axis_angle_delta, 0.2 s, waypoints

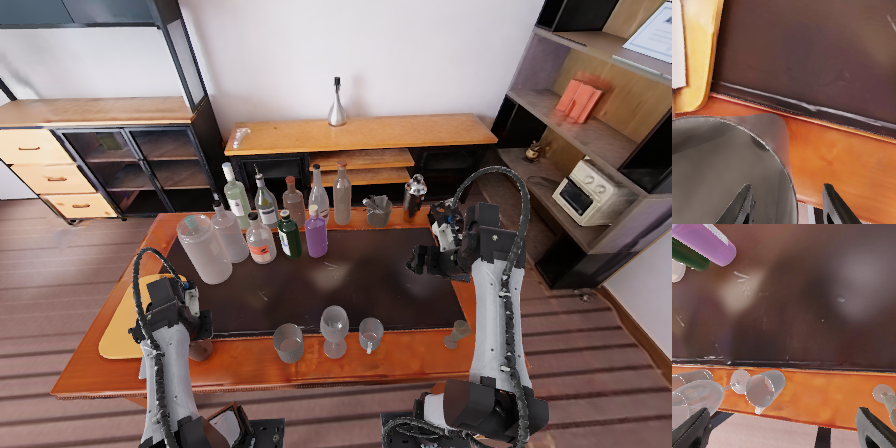R 289 -246 305, 46 27 -85, -2 -95 -31, 93. L 221 348 158, 35 17 -92, 25 -96 -8, 45. Camera -102 -6 872, 70 -3 -72, -4 -100 0

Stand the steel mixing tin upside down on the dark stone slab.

right position: 0.9 3.3 0.5; rotation: 1.00 -0.01 0.00 16.9
left position: 1.4 0.4 -1.1; rotation: 0.00 -0.97 -0.23 1.6; gripper: 4.1
